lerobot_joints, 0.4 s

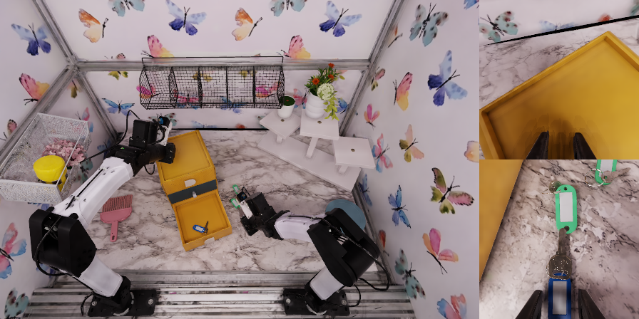R joints 38 92 35 0 1 -1, 278 -96 19, 45 34 -83, 60 -80 0, 31. L joints -16 95 84 -33 -1 -1, 451 188 237, 71 -17 -69, -24 -97 -1, 21. Camera -117 -62 893, 62 0 -78, 0 -100 0
{"right_j1.pos": 38.0, "right_j2.pos": 91.6, "right_j3.pos": 35.2, "right_j4.pos": 0.3, "right_j5.pos": 0.5, "right_j6.pos": -1.1, "right_grip.pos": 36, "left_j1.pos": -16.3, "left_j2.pos": 94.6, "left_j3.pos": 83.5, "left_j4.pos": -32.7, "left_j5.pos": -0.9, "left_j6.pos": -0.7, "left_grip.pos": 24}

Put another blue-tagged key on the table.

{"right_j1.pos": 38.2, "right_j2.pos": 84.7, "right_j3.pos": 45.6, "right_j4.pos": -19.9, "right_j5.pos": -0.9, "right_j6.pos": -3.2, "right_grip.pos": 53, "left_j1.pos": -16.1, "left_j2.pos": 95.4, "left_j3.pos": 82.0, "left_j4.pos": -36.0, "left_j5.pos": -0.4, "left_j6.pos": -0.5, "left_grip.pos": 23}
